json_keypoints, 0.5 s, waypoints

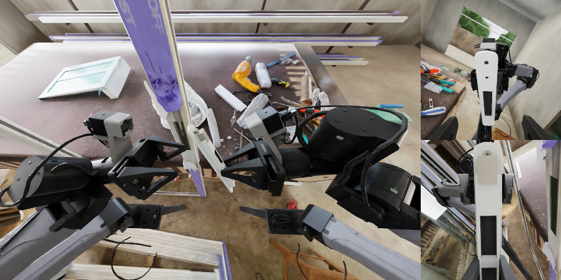R 121 -21 307, -7 98 -17, 89 -2 -46, 20. L 128 82 333, 12 -97 22, -89 0 46, 69. Camera 57 9 552, 46 2 -89, 3 -100 -1
{"right": {"points": [129.7, -139.3, 327.4, 103.4, -21.0, 316.8, 139.2, -21.6, 298.1]}, "left": {"points": [114.5, 198.3, 306.8, 89.0, 81.8, 353.4, 167.9, 82.0, 312.0]}}

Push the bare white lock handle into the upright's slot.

{"right": {"points": [129.7, -139.3, 327.4, 112.5, -21.2, 312.1, 130.2, -21.5, 302.8]}, "left": {"points": [122.5, 161.5, 311.8, 98.7, 45.2, 359.7, 177.6, 46.1, 318.2]}}
